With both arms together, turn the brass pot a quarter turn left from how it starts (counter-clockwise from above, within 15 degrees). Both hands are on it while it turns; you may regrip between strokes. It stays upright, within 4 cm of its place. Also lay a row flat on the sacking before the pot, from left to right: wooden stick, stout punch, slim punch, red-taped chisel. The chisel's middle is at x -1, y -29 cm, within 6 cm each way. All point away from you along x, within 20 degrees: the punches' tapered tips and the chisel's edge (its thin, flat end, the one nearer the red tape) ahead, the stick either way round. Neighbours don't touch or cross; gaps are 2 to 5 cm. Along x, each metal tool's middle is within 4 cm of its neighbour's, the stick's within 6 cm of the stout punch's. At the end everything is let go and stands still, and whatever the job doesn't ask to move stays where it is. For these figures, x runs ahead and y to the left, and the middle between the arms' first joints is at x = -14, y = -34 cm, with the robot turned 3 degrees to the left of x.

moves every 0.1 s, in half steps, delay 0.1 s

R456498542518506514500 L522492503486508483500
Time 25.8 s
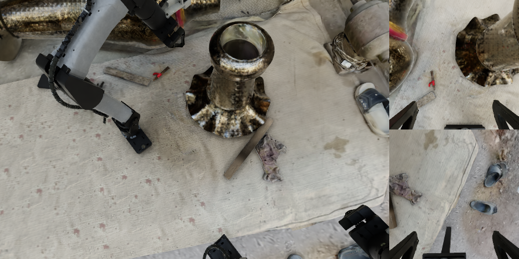C569 R596638244535590526561499421094 L483636384535589529563500422093

R412498586538512529500 L542486505473514465500
R374496621555518541500 L563478506461520450500
R357486632564524546500 L576470499455524439500
R358478631569532550500 L584460490451526434500
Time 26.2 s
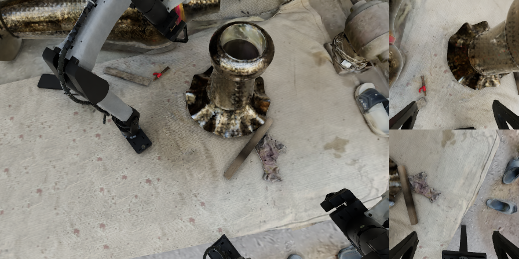C569 R584640257525590537559516421094 L487636387547587517560482422093

R364476634572534553500 L585452485449526431500
R370474636571536556500 L586448484444524432500
R375470643571538556500 L585446482440522435500
R381462646574540556500 L587450478438518440500
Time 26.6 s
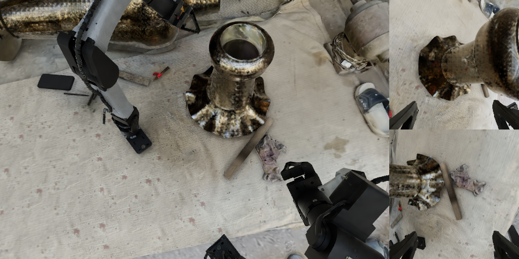C569 R560641276509580559544550426094 L499633390570571492544448427093

R386456650576542555500 L587454475434516445500
R393448649579544555500 L582462472442512454500
R397438651581546556500 L580472473449512461500
R408434653580544554500 L563478474465508471500
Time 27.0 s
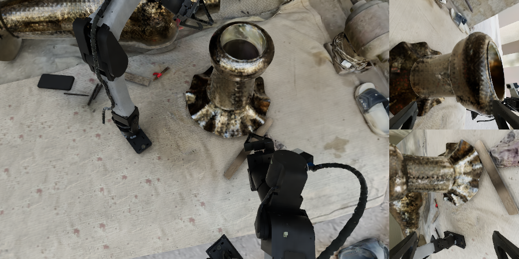C569 R536644296499562578521576439094 L511631389582549472526422443093

R415434655577542554500 L547486479474506480500
R443434651566538545500 L527486489485502487500
R462432644558532539500 L514482492489502489500
R490428627545524526500 L507482489493502491500
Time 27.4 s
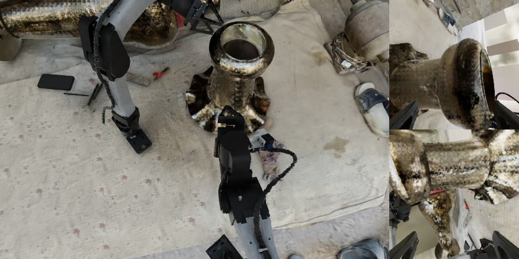C569 R520645319501542591497591458094 L518631387585540466520416450093

R503420617539516518500 L503484488493504491500
R505420588531508511500 L502486486492504493500
R506434563525506509500 L501484484492504493500
R507454535516504505500 L500486487494504495500
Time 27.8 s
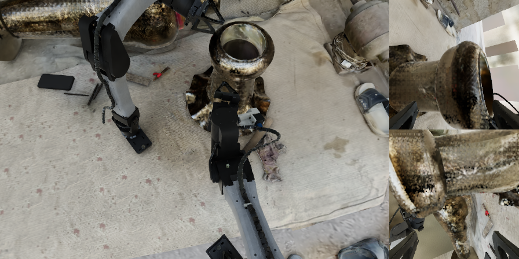C569 R518641336505531595488595470094 L518631387586538466519415451093

R506464521512504506500 L500490490496502495500
R504468512511502504500 L498492491
R504468512510502503500 L499496493
R503470510510502503500 L499496496
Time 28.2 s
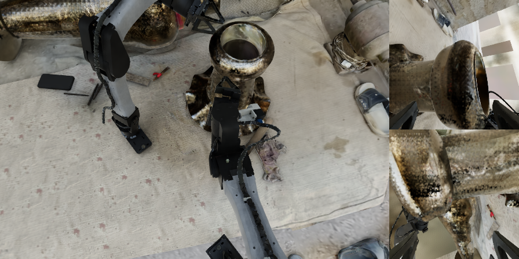C569 R519640338505529596487595472094 L518630386586535464516413454093

R503470510510502503500 L499496498
R503474508510502503500
R504484505
R502494503
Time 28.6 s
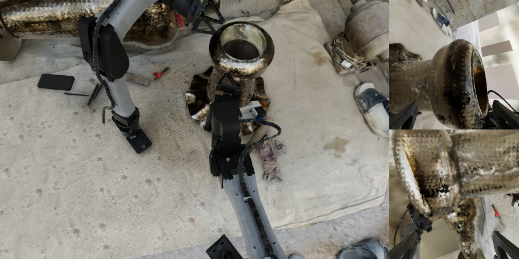C569 R519637339505525597486596476093 L518629385586535464516413454093

hold
hold
hold
hold
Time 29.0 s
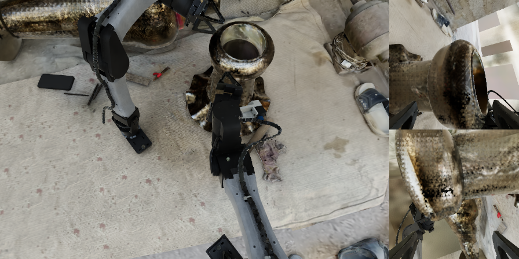C569 R519636339506524597485596477093 L518629386586535464516413453093

R506502524 L520510497
R510502545 L543520494
R511504563 L560526489
R508506562 L566524494
R501504553 L558518503504496502500
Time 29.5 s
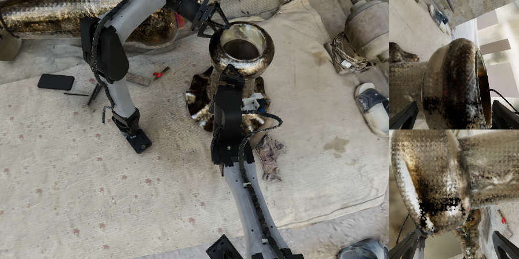C569 R522636347509524597484596478093 L524632382585534461514412455093

R498502542496494498500 L551512506506494501500
R495510529494494499500 L537508509506492501500
R495516519492494499500 L532508505506494501500
R493514508490494497500 L521504507506496501500
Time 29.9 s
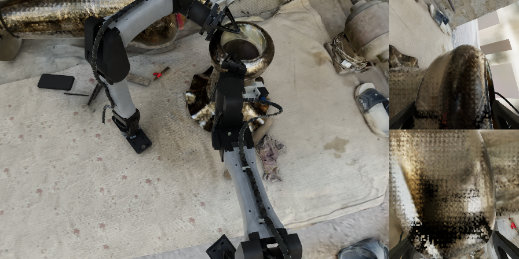C569 R523634354509521597484597480093 L531634381586535462515412455093

R494506502493494498500 L513500507506496501500
R493506498493494498500 L509500508
R493510498493494498500 L509500508
R493514498493494498500 L508500507
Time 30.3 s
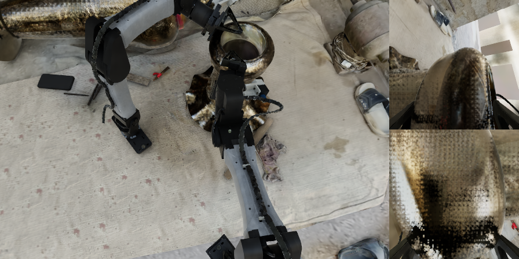C569 R523633355509522597484597480093 L532634381586535462516412455093

R493512498493494498500 L508500507
R493512498493494498500 L506500505
R493514498493494498500 L505500506
R493512498495496496500 L502500506
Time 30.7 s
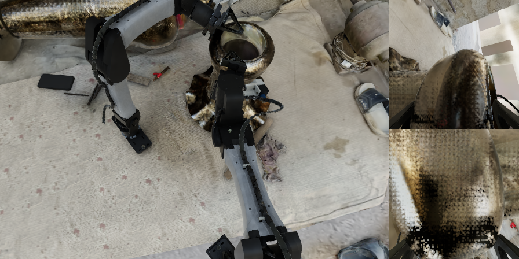C569 R522634355508523597484596479093 L532634381586535463516413453093

R496508498 L501500504
R499506498 L501500504
hold
hold
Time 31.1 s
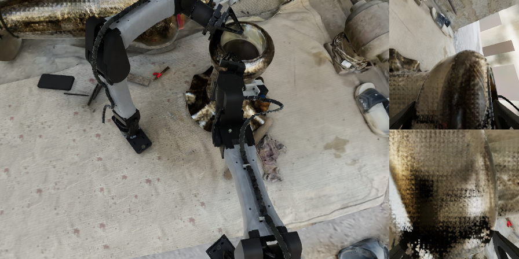C569 R522635355507525597485596476093 L533635382586536464517413453093

hold
hold
hold
hold
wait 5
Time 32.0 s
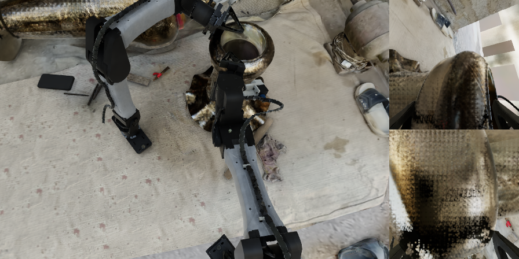C569 R522635355507525597486596476093 L533634382586536464516413453093

hold
hold
R498502501498500501460 L499500498500500500460
R498500501498500501460 L499500498500500500460
R499508498496500501460 L499492493499504496460
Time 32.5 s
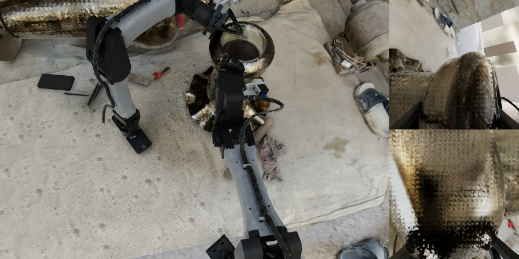C569 R522634355507524597485596478079 L533636383586538465519414453078

R499508498497500500460 L499492493499504496460
R499508498497500500460 L499492493499504496460
R499496498 L501482494
R502484499 L499472496
R502476499 L499464496
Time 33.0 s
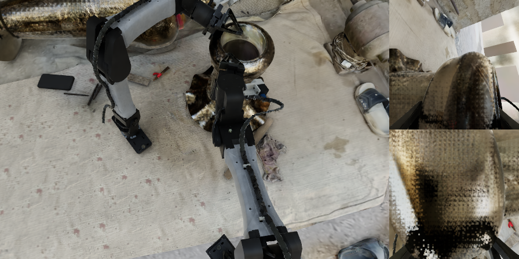C569 R522634355507524597485596477079 L533636383586538465519414453078

R502468499 L499456493
R499470498 L501454492501504492490
R499470498 L500454490501504489490
R499470498 L500454490501504489490
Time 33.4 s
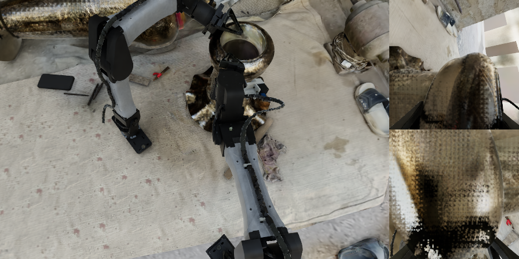C569 R522634355506527596484595474077 L533636383585540465522414454076

R502470499 L500454490501504489490
R502470499 L500454490501504489490
R502470499 L500454490503504488490
R500472500505500496490 L500454490503504488490
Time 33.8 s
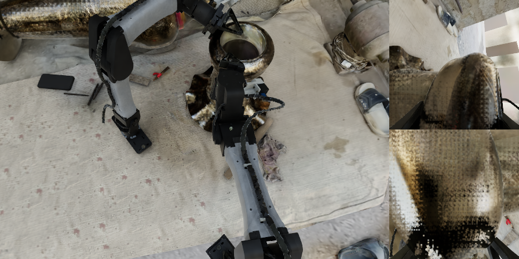C569 R522634355506528596483595474077 L533636383584541465523414454076

R503472500506500498490 L500454490502504486490
R503474500508500497490 L500454490502504486490
R503476500508500497490 L501456492505504486490
R501476502508500497490 L503458490505506486490
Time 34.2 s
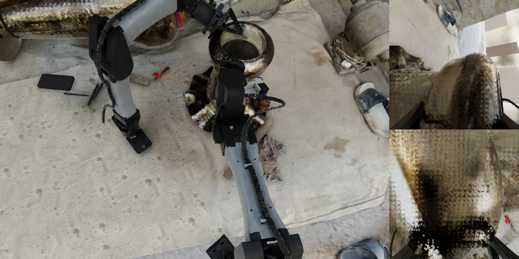C569 R522633355506529596483595473077 L533636383584541465523414455075

R501478502508500497490 L501458492505504486490
R501482502508500497490 L501464492503504488490
R501486502506500498490 L501472492501504489490
R503488500 L500474490501504489490
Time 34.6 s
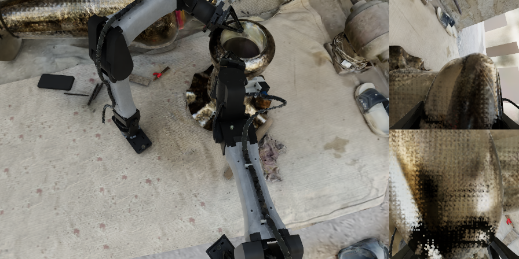C569 R522632355506528596484595474077 L533634383585540465522414454075

R500488500 L500474490501504489490
R500490500 L500476490500504490490
R500492500 L499480488501506492490
R502496499 L497484490499506493490
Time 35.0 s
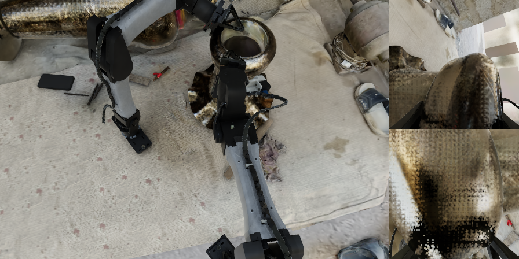C569 R522631355506526596486596475077 L533633384586539466521414453075

L496488488498506494490
L497488487498506494490
L497490487498506494490
L497490487496506495490
L499492488496506495490
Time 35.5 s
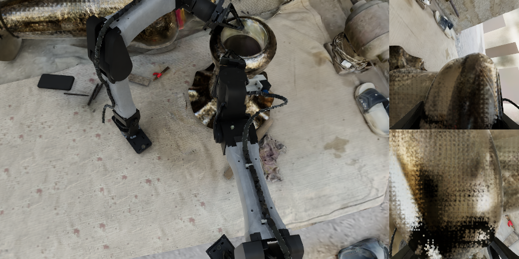C569 R522630355506526596487596475077 L533632384586539467520415452075

R503500498 L497492490496504495490
R503500498 L495492491
R505496496498498504490 L493490491495496496490
R505494494497496502490 L488488491496490498490
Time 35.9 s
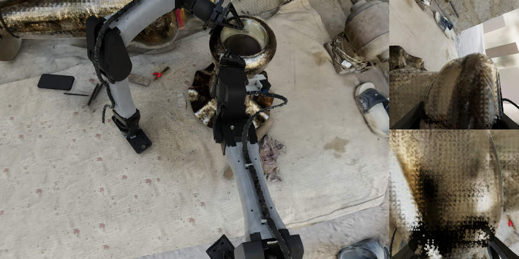C569 R522630355506525597487596476077 L533632384586539468520415452075

R507492492497494500490 L484484492496482498490
R514490492496492498490 L482482494496476498490
R521494494495492496490 L485484497496474498490
R525498496495492494490 L488488497496472498490
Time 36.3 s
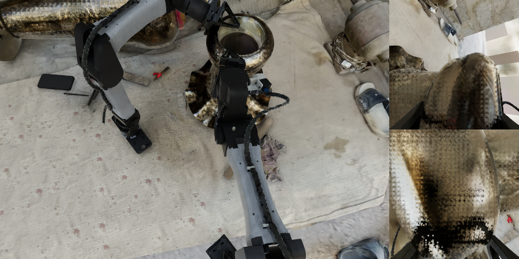C569 R521628354502525597488596475076 L529630384589540477526415454075

R530500499494494492490 L492490499496470498490
R534504501495494491490 L493490501496468498490
R540504502496496488490 L494488499496468498490
R544502504496496485490 L497486500498468497490
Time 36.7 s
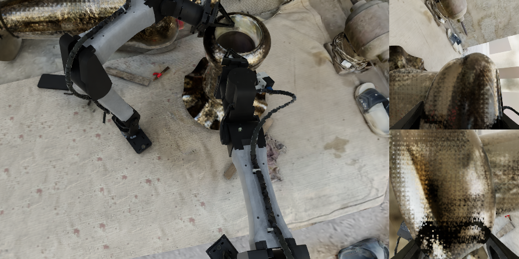C569 R521628353495526596489596474076 L524629384591541492535415459075

R548502506496498482490 L499484498499468496490
R550502509496500482490 L500484500499466496490
R554502511498502481490 L501484502499464496490
R557500514498502478490 L501482502499464496490
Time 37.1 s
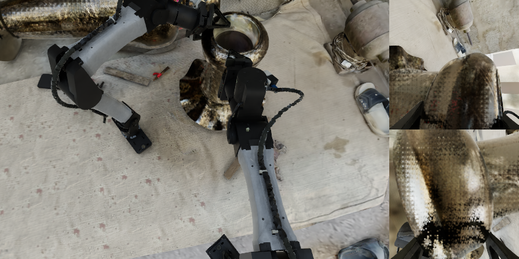C569 R522627353488527595490595472075 L520629383590543506542416465075

R559498517502502476490 L502478503499462493490
R562498520503504475490 L502476503499462493490
R564496524506504472490 L504476502501460492490
R568496526508504471490 L506474501500460490490
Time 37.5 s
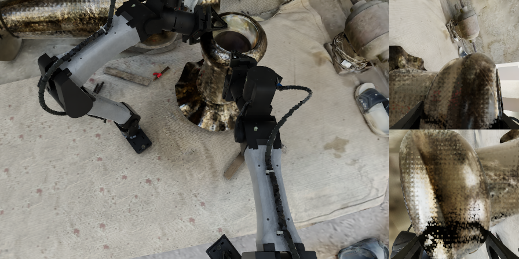C569 R524627352482529594492595469075 L518629381587545520549418472075

R572498527509504470490 L507476499501458489490
R572498530511506469490 L508478501501458489490
R574498533513506467490 L508478501503458488490
R575494538515508468490 L510476503503456488490
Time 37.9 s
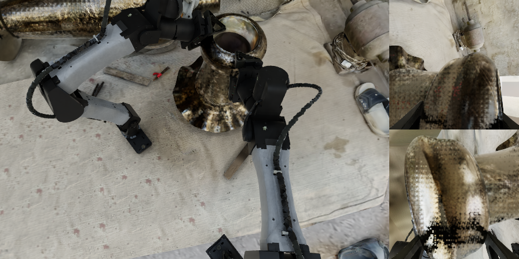C569 R527628351477530593495595468075 L516629379582547533555419480075

R576492542517506466490 L508474501505456486490
R574490546520506467490 L508472501505454486490
R574488549523506467490 L508468501506454485490
R572484550524506469490 L511464501509454483490
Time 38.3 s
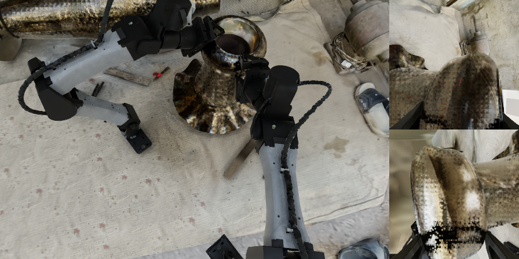C569 R531629351473531591499595467074 L514630376574549546560421490075

R571480552527506469490 L513460500511456481490
R571478556528506471490 L514458499512454480490
R570476557530508474490 L517454499512454480490
R572474560530508477490 L520454500512454480490
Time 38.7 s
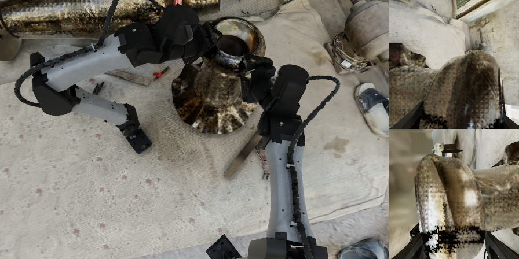C569 R534631352469531590506595469074 L513631373564550558562422500074

R572472560530512479490 L524452502514458479490
R574472562530514479490 L529452505514460479490
R572476560531518481490 L532456505514466479490
R570480557529520482490 L533460507514472479490
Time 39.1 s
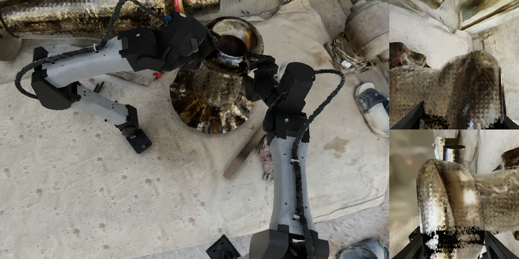C569 R535631353463530588510595472074 L511631371556550567562422507074

R569492556528522483490 L533478510514476479490
R566502555528522483490 L535494513512478480490
R566514555529524485490 L535504513512480480490
R566524555527524486490 L535516513512480480490
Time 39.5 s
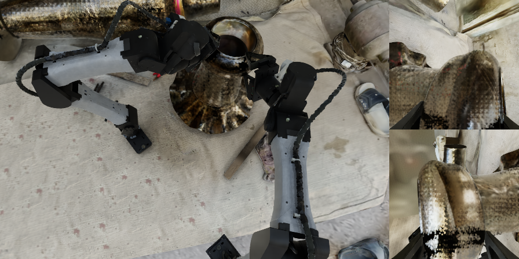C569 R536631354463529588512596473074 L511631371554549569561421508074

R500500500500500500490 L500500500500500500490
R500500500500500500490 L500500500500500500490
R503500500
R510498503 L510494510506492498490
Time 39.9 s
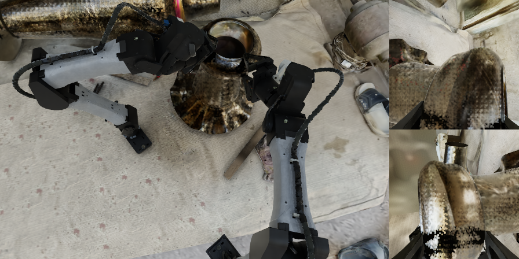C569 R534632353461529588515596475074 L509633369556551565561421509073

R515496506499508506490 L518488516512490499490
R518496506499508506490 L519486518513488497490
R519496508499508506490 L520486520515488496490
R519496508499508506490 L520486520515488496490
